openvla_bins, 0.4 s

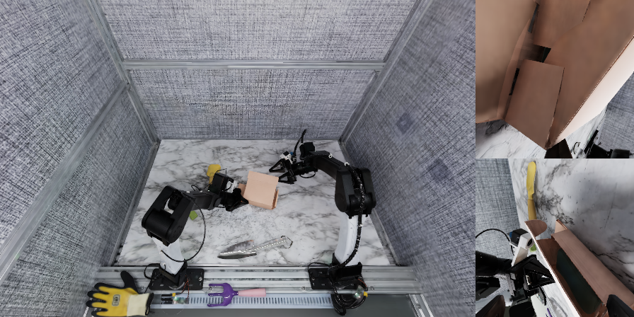R 179 79 946, -88 29 38, 47 58 66, 84. L 40 204 923, 79 26 55, 57 -62 -54, 0. Camera 881, 0 -64 -77

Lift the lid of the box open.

128 127 128 128 128 128 233 128 128 128 128 128 128 0
